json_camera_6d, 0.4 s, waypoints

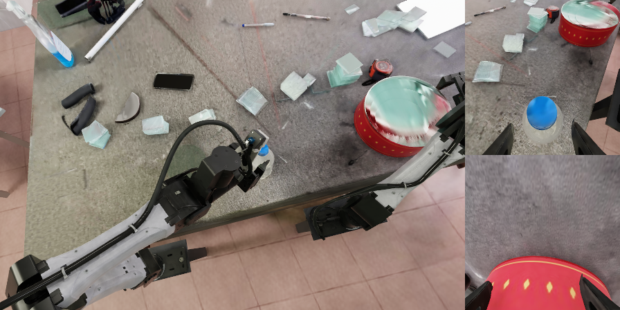R 667 -164 761, -5 21 98, 24 95 -20, 88. L 61 2 612, 64 -38 67, 70 65 -29, 57. Camera 776, -9 -34 -94
{"right": {"position": [0.667, -0.164, 0.761], "rotation": [0.969, -0.229, 0.095, 0.244, 0.950, -0.196], "gripper": 0.088}, "left": {"position": [0.061, 0.002, 0.612], "rotation": [0.330, -0.654, -0.681, 0.698, 0.654, -0.291], "gripper": 0.057}}

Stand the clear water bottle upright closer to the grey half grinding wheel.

{"right": {"position": [0.661, -0.158, 0.756], "rotation": [0.966, -0.226, 0.122, 0.248, 0.946, -0.211], "gripper": 0.088}, "left": {"position": [0.072, -0.010, 0.615], "rotation": [0.316, -0.648, -0.693, 0.698, 0.654, -0.293], "gripper": 0.056}}
